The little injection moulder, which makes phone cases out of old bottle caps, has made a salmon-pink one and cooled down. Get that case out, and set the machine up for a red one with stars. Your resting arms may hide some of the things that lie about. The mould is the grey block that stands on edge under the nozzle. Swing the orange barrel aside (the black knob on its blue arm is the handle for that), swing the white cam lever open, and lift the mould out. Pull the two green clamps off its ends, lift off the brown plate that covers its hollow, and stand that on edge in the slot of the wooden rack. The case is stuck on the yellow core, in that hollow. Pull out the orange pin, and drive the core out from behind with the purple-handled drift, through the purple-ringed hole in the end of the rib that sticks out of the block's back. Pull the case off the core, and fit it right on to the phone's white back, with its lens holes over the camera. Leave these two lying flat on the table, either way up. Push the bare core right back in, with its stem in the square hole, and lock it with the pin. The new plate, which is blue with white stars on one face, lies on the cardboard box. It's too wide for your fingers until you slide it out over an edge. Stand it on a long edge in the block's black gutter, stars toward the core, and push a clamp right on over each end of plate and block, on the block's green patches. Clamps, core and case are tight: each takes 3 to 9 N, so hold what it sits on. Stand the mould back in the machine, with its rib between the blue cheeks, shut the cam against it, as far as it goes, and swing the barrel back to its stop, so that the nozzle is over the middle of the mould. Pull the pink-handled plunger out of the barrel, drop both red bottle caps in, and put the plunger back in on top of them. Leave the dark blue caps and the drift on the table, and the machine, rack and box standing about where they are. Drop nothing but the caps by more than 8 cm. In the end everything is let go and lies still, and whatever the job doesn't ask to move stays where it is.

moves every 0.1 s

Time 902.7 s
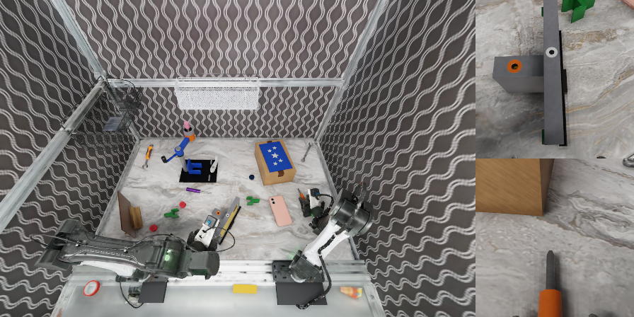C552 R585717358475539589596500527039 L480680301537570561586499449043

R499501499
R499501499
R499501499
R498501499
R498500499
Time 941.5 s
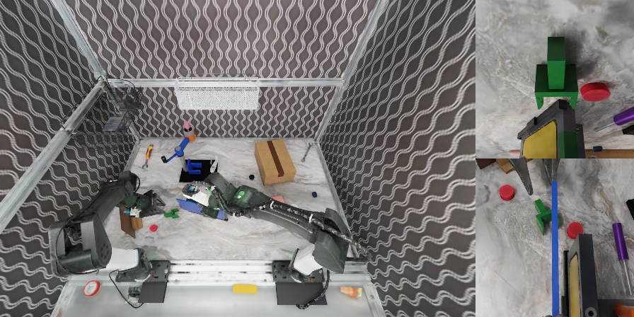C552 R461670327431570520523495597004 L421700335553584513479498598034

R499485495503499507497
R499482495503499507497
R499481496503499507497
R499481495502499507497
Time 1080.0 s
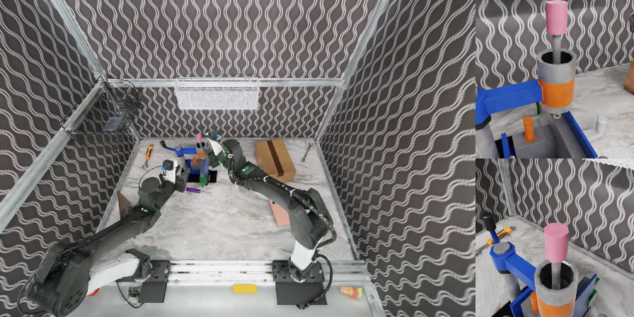C552 R470648385436524573575501566050 L446664367540516590592499460045

R504480496504500503500
R503487498503500502500
R501496500
R500502501
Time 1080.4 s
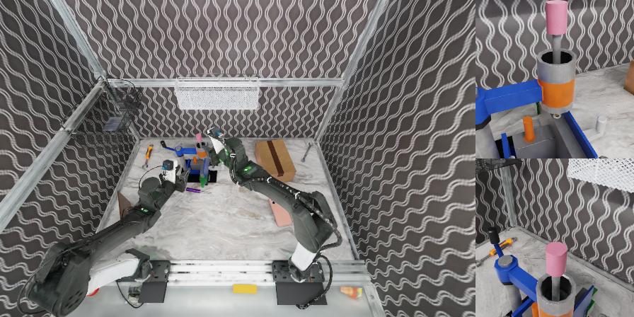C552 R470643383435520574575501566050 L446664367540516590592499460045

R500503501
R500502502
R500502502
R499502501
R499502501
R499502501
R499502501
R499502500
R499502501
R499502501
R499502501
R499502501
R500502501
R499502501
R499502500
R499502501
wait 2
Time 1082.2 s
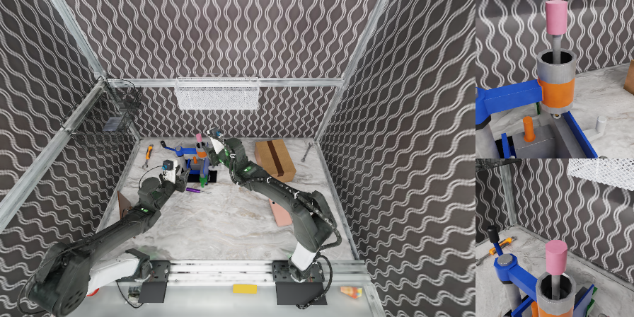C552 R470644384435521574575500566050 L446664367540516590592499460045

hold
hold
hold
hold
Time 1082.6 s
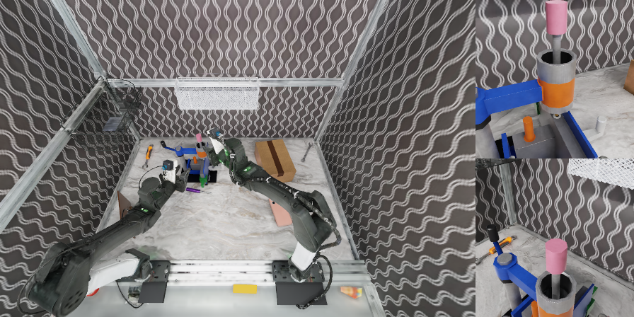C552 R470644384435521574575500566050 L446664367540516590592499460045

hold
hold
R500498500
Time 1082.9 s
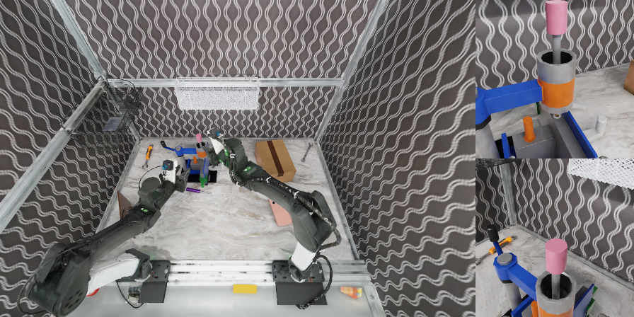C552 R470644384435521574575500566050 L446664367540516590592499460046

done
